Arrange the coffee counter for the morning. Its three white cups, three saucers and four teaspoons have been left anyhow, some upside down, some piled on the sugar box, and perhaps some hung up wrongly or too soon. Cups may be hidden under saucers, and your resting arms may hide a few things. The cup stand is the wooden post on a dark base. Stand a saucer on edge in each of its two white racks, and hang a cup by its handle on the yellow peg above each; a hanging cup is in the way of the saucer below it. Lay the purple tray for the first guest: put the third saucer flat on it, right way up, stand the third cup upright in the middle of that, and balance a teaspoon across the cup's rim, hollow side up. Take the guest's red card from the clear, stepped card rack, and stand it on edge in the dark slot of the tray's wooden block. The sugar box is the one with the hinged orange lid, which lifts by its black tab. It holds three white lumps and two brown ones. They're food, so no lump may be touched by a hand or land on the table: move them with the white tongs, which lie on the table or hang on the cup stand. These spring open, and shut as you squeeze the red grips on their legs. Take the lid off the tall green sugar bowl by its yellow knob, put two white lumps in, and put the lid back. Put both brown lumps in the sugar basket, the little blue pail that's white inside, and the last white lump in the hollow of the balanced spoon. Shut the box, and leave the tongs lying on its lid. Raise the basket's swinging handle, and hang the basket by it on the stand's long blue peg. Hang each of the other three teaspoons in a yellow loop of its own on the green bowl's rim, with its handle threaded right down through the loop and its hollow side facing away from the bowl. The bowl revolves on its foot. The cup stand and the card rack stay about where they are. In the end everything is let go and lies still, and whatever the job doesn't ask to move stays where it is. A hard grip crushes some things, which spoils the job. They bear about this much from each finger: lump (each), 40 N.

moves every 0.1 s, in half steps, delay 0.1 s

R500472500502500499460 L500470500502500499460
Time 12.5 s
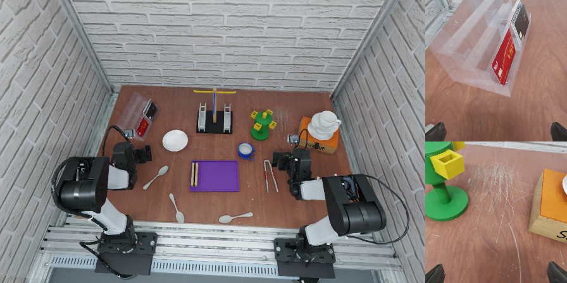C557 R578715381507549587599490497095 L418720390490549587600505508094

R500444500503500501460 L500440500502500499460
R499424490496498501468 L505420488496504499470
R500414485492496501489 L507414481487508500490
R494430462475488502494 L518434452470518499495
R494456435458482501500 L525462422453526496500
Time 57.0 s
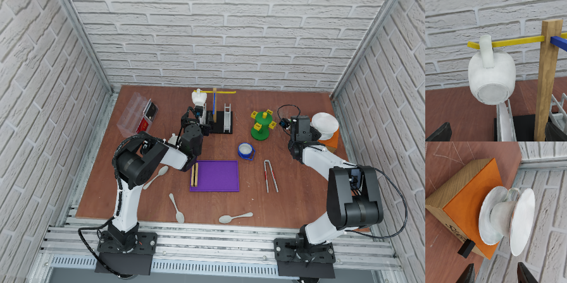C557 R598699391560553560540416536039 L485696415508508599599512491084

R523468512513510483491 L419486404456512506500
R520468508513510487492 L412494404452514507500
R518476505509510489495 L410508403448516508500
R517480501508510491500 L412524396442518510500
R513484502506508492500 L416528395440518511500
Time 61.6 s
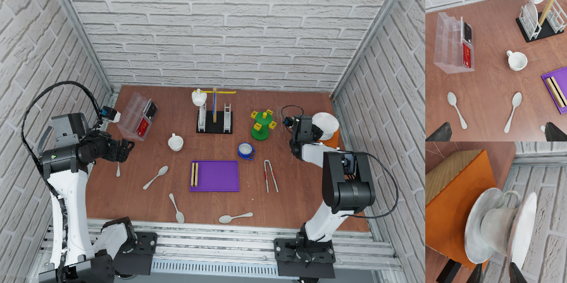C557 R605703397565548559535412532026 L428663358525571566594500465084

R519484519508500498500
R514482517508500498500
R513480513507500496500
R513480513505500496500
R513480513505500496500
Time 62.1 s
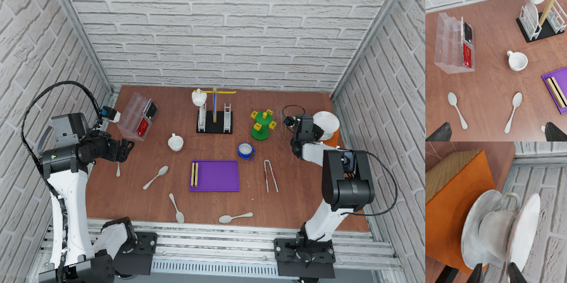C557 R607703398565547559535412532026 L428663358525571566594500465084

R512482511506502498500
R511484509506502498500
R506490506
R503496503502500499473
R501498502502500499473
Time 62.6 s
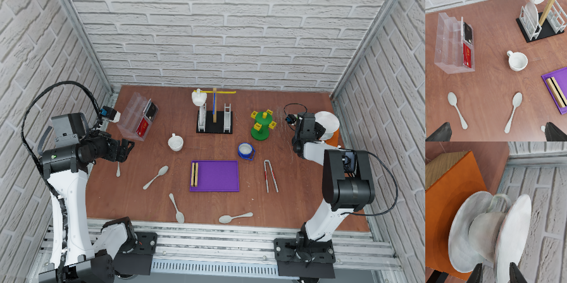C557 R608701399566545560534411530018 L428663358525571566594500465084

R500498500500500500490
hold
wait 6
R500486500
R502474499
R501454496
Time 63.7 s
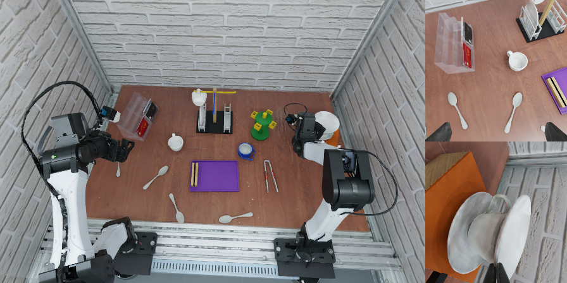C557 R608701400566546560534411530004 L428663358525571566594500465084

R501438489496500499497
R498418492500498500497
R492404496502494499497
R465428490504478499497
R439458480501462497497
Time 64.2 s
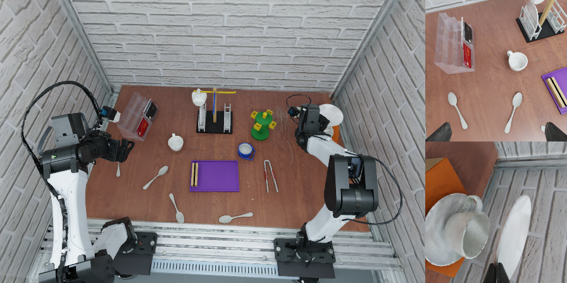C557 R608690401565545562534411530004 L428663358525571566594500465084

R404494462499442496497
R375518450496428495497
R347528442498414494497
R333524438503406495497
R327522434507402496497
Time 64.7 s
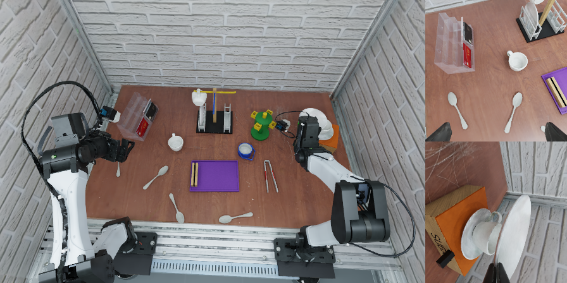C557 R590691391539548579520412544004 L428663358525571566594500465084

R327522432508400498497
R331524432508402498497
R335524431508406499497
R338522428508408499497
R341520425510408499497
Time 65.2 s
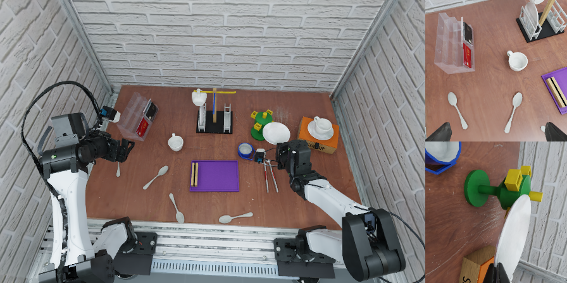C557 R559698377490549587492413548004 L428663358525571566594500465084

R340520421511406501497
R337522418511404501497
R343526418509406501497
R352534418507410502497
R374534429507426502497
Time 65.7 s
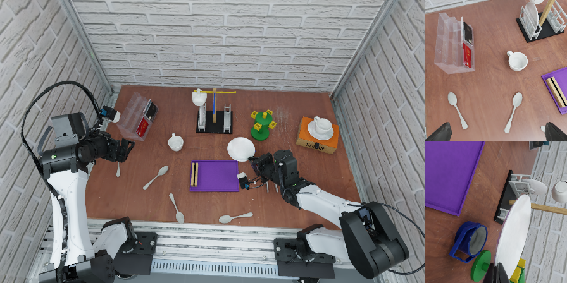C557 R530704364446548569468413536004 L428663358525571566594500465084

R392528440508438504497
R429536456505458503497
R458544467501472504497
R476528478503484503497
R483512480504488505497
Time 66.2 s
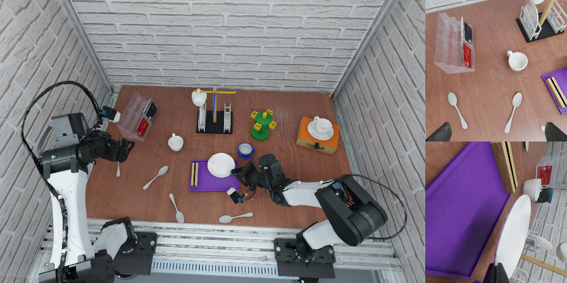C557 R516714357430551549457414528004 L428663358525571566594500465084

R487498479506490504497
R491498478503490503497
R493504477501490502497
R492506475499492503497
R493506479499492503497
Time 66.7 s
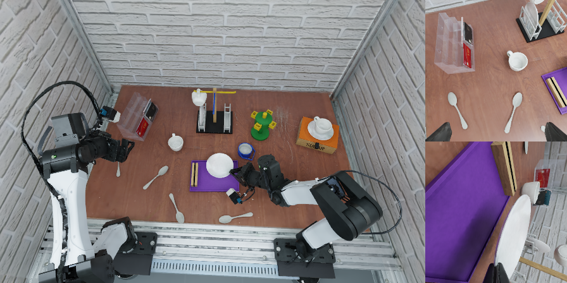C557 R515715356428549549457413525004 L428663358525571566594500465084

R496502487
R499498496
hold
hold
hold
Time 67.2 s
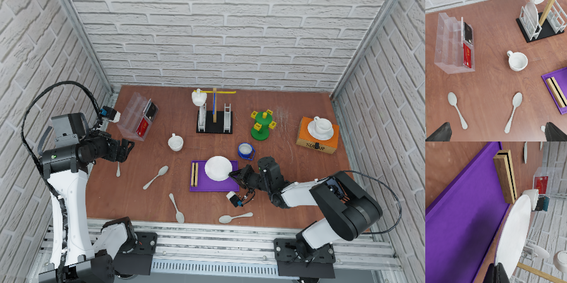C557 R514715354426549546458413524004 L428663358525571566594500465084

hold
R506518498499502496497
R508532498
R507542496498502492497
R506534498498502492497
R503522503
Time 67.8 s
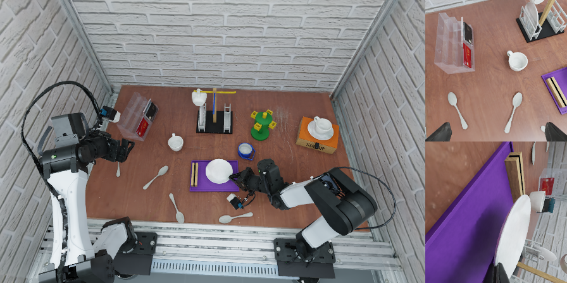C557 R515719352426551545456414526004 L428663358525571566594500465084

R504518505
R505526503
R507528502500502494497
R504520505
R502518508
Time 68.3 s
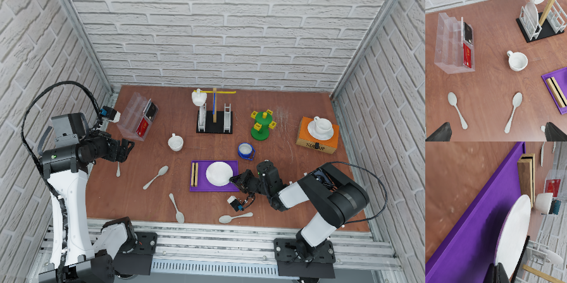C557 R515723352427552544455415525004 L428663358525571566594500465084

R502520508
R504518505
R504512505
R504508505
R504508505
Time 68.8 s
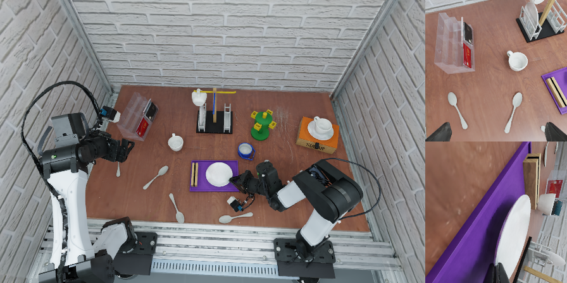C557 R515724352427552544454415525004 L428663358525571566594500465084

R505510503
R505512503499504496497
R505510503
R504508501
hold
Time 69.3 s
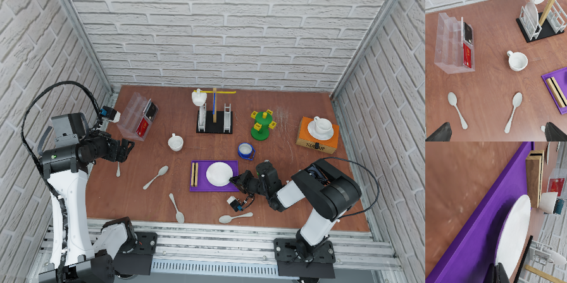C557 R515725353428552545454415525004 L428663358525571566594500465084

R500502500500502500514
R500500500500500500509
R500500500498500501506
R501504497
R501504497
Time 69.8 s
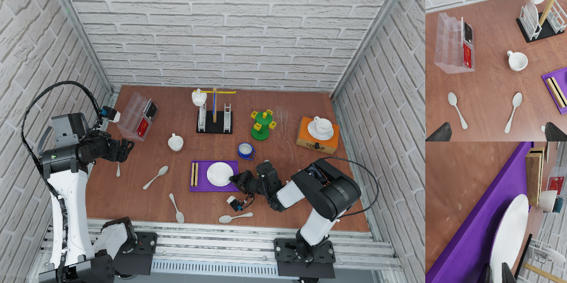C557 R515725353428552546454415524013 L428663358525571566594500465084

R501504497
R501504497
R501504497
R501504497
hold
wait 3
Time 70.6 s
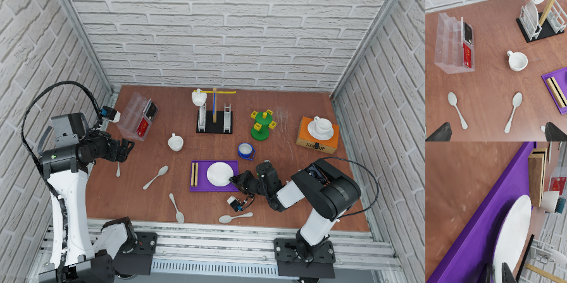C557 R515726353428553546454415525012 L428663358525571566594500465084

hold
hold
R509498495
R520498489
R529492478499498498500
R536484469499498496500
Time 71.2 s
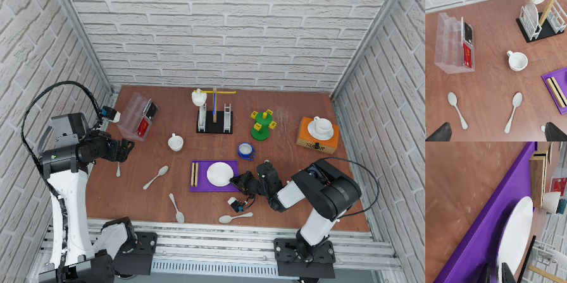C557 R517726352428554544454416527012 L428663358525571566594500465084

R536468469
R538466467496496495500
R533480471494496494500
R525494473492496494500
R528500476485502499500
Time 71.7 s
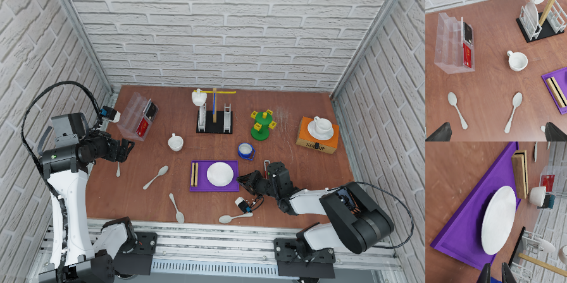C557 R522717349427551546455414525012 L428663358525571566594500465084

R535492485483510506500
R560468510478532522540
R579458529467550536540
R604456550458570547540
R616456561453580555533
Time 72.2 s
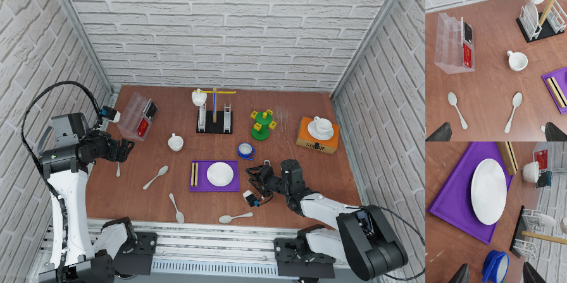C557 R534710353432548555472413540055 L428663358525571566594500465084

R623450570452586560524
R624440578455588563508
R624430584461588563500
R626432585465590562500
R629454580465590560500
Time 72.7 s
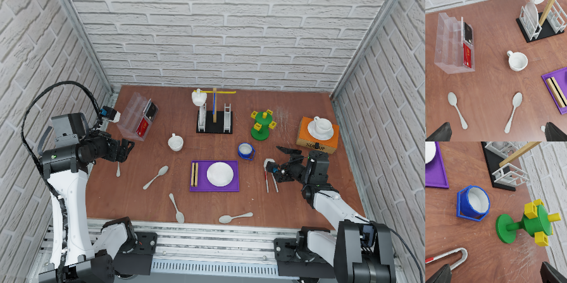C557 R560700369454544577532427561083 L428663358525571566594500465084

R632476577464590558500
R639502573461594561500
R647512570461598561500
R649516570459600562500
R650516567460602559500
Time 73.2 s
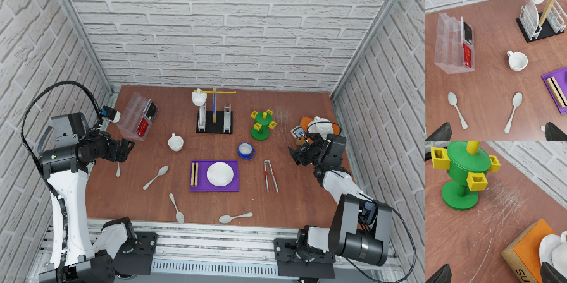C557 R586699384483554583583462541083 L428663358525571566594500465084

R643512565463596554500
R637512561464590551500
R614502554476570537500
R593492548485552524500
R554494525491532511500
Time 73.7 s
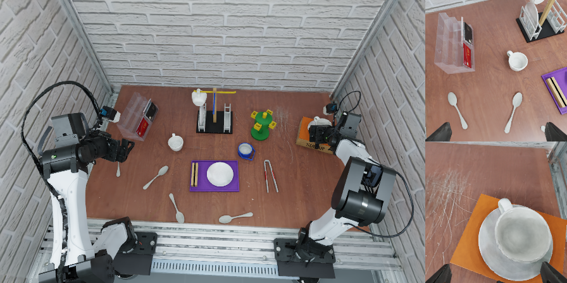C557 R612701398505569572600496496083 L428663358525571566594500465084

R533494510495518504500
R518498498498510501500
R516496499499508498500
R518494503501506496500
R516494503501506496500
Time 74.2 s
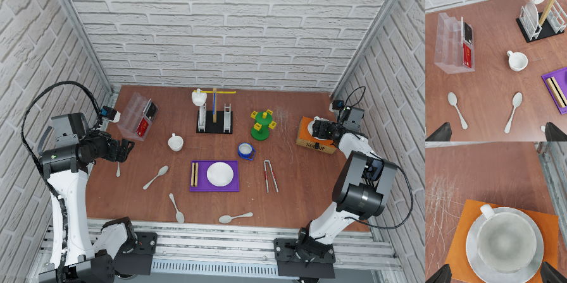C557 R615702400507571570599502488083 L428663358525571566594500465084

R514492504501504496500
R512492505
R508494504
R503498503
R500502500
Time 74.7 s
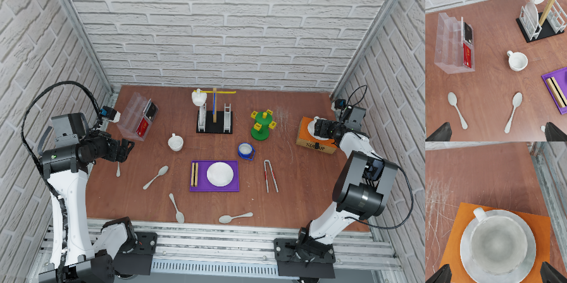C557 R617700400510571570599500485083 L428663358525571566594500465084

hold
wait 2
R504510511499494498500
R509520520499488498500
R508520518499488498500
R504518520502490499500
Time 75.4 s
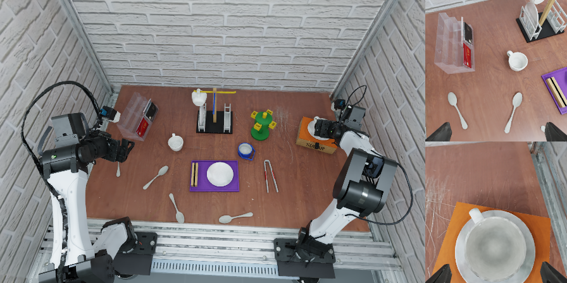C557 R619703401510572568599499486083 L428663358525571566594500465084

R497508524504492499500
R496502527506492500500
R494502527508494499500
R493502525508494499500
R492500526508494499500
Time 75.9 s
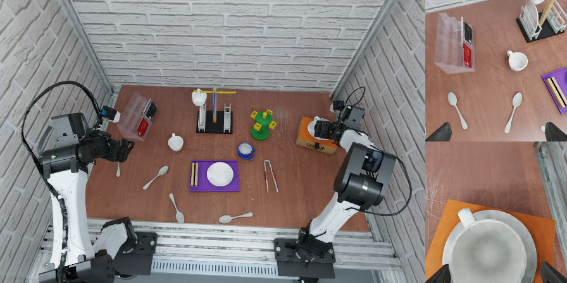C557 R620707403509574567599499488083 L428663358525571566594500465084

R493498523506494500500
R493496523506496500500
R493498523506496500500
R492498521506496500500
R491498518506496500500
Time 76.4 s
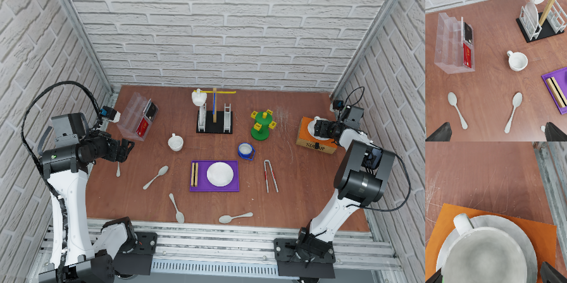C557 R621709405509573567599499488083 L428663358525571566594500465084

R490494516506496500500
R490490514506496500500
R490490514506496500500
R490490514506496500500
R490492514506496500500
R490494509
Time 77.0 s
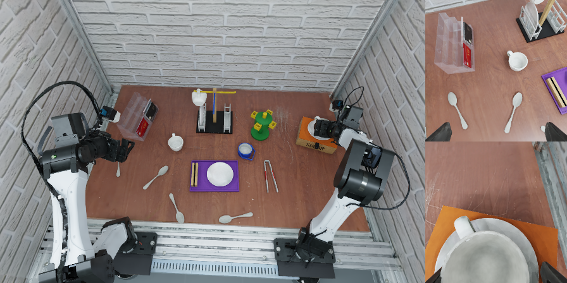C557 R621709406509573568599499488083 L428663358525571566594500465084

R493498504
R496500501500498500495
R497502499500500500495
R499502498500500500491
R499502498498500501491
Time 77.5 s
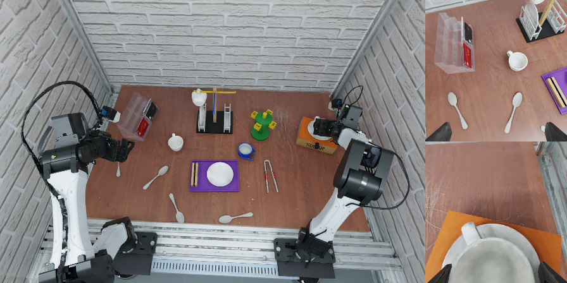C557 R620708407508571570599499490077 L428663358525571566594500465084

R499504498498500501491
R499504496498500501491
R501504496498500501491
R501504497498500501491
R501504497498500501491
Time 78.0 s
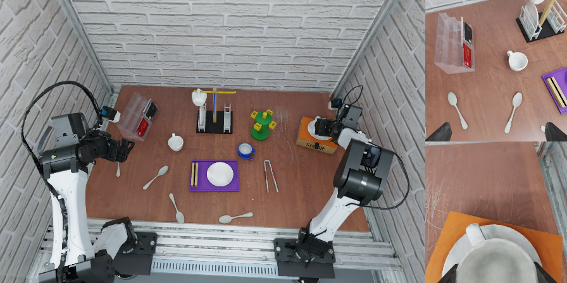C557 R619708408508571570600499490065 L428663358525571566594500465084

R501504497498500501495
R501504497498500501495
R501504497498500501495
R501504497498500501506
R501504497
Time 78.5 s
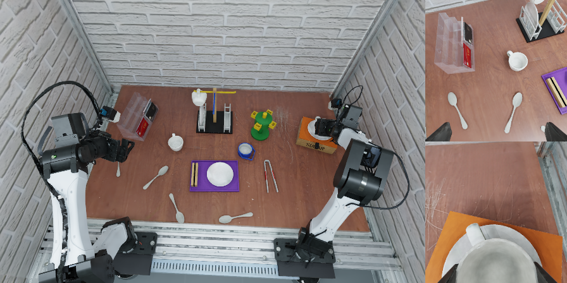C557 R619708408508571570600499490065 L428663358525571566594500465084

R501504497
R499504498
R499504496
R499504496
R499504496
R499504496
R499504496
R497504497
R497504497
R497504497
R499504496
R499490496
R499478496
R496458493496500501500
R495436491
R494412496501498497500
R494388502509496495500
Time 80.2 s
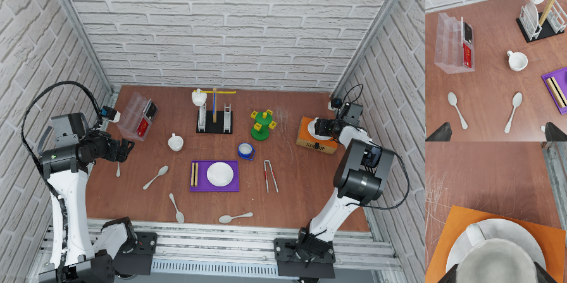C557 R619708406505576565600501491065 L428663358525571566594500465084

R468386498517478493500
R440398490520464491500
R403424472518444492500
R373450459517432493500
R345472443513422496500
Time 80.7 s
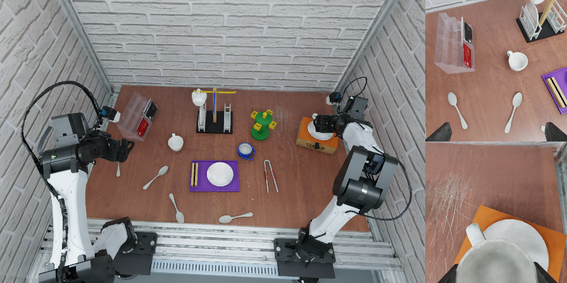C557 R610697403495574567600500507065 L428663358525571566594500465084

R334480436513416496500
R331478432514414498500
R333478432516412497500
R334480429516414499500
R335484425515414500500
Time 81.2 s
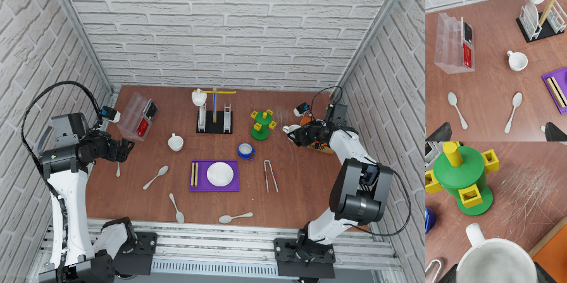C557 R579699392462574556583501555065 L428663358525571566594500465084

R336486422513414500500
R338488422513414502500
R340490419511416503500
R341492419510416505500
R342494421508418504500
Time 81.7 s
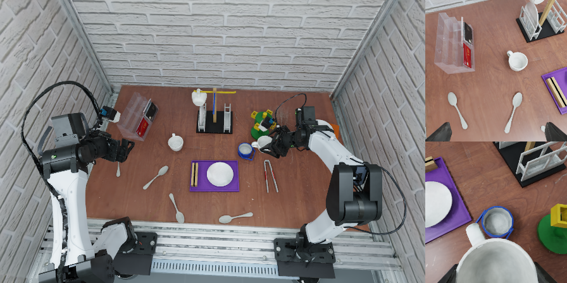C557 R546700379439573530542498591065 L428663358525571566594500465084

R346496428506418504500
R353494436506422506500
R363494439506428506500
R382496448504440507500
R397496455504450507500
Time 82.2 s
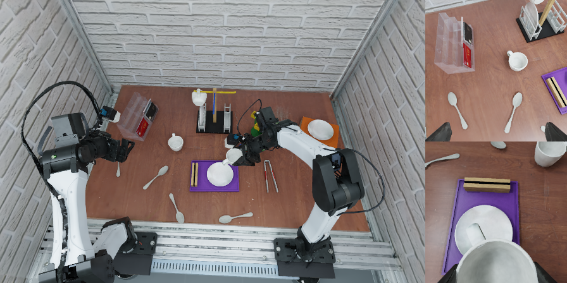C557 R515703367432573497492497600065 L428663358525571566594500465084

R434508471502468508500
R461522483500480506500
R482516491500490506500
R488504495500494506500
R488492495502496508500
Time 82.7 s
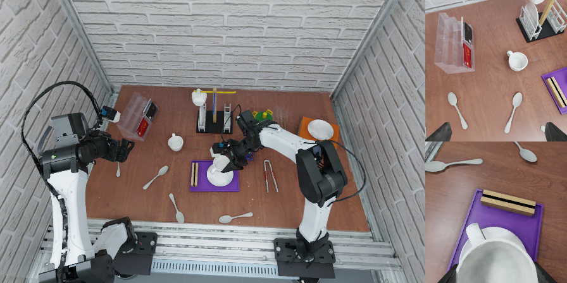C557 R505707362434573485475497597065 L428663358525571566594500465084

R489488493501496508500
R489488493501498508500
R491488492501498508500
R491490492500498506500
R495492491
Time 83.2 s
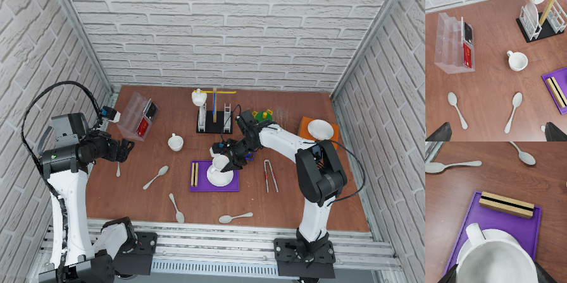C557 R504707363432572485474496596065 L428663358525571566594500465084

R498492494
R501494496
R502494499
R500492500
R501492502
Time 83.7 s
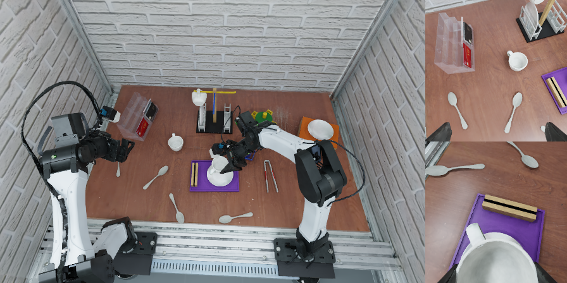C557 R503707362432571483473496596065 L428663358525571566594500465084

R501492502
R501496502
hold
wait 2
R500522500
R500542500
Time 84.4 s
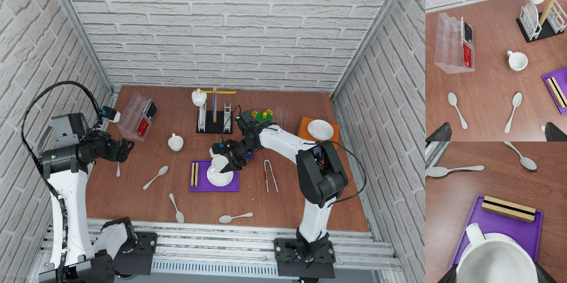C557 R503706362431571484473495596065 L428663358525571566594500465084

R500540500
R501546502
R497550505
R499558503497498499500
R500558500
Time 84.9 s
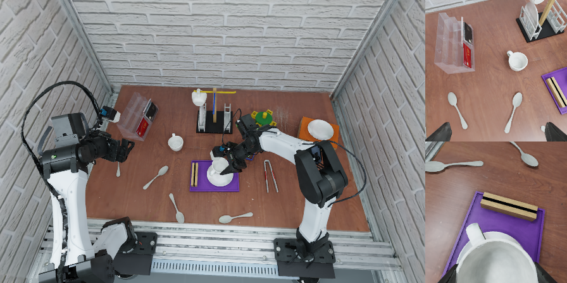C557 R503710361431570486473493596065 L428663358525571566594500465084

R500554500
R500548500
R500546500
R500544500
R501546497
